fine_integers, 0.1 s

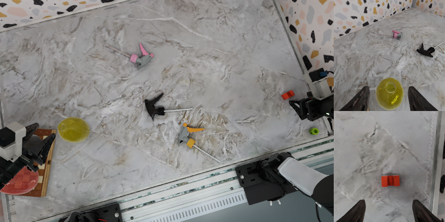R 195 -475 67, 49 8 -87, 15 -99 -1, 67. L 291 311 187, 62 -64 -44, -71 -70 1, 53. Camera 155 0 764, 17 -4 -98, -27 -96 0
19525,-47461,6750,-29848,-2147,-7968,6686,29079,31143,18700,21832,-9050,13448,5282

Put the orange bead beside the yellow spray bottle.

20895,-47483,4353,-29678,-2766,-7899,6602,29078,31141,18698,21839,-9055,13449,5304
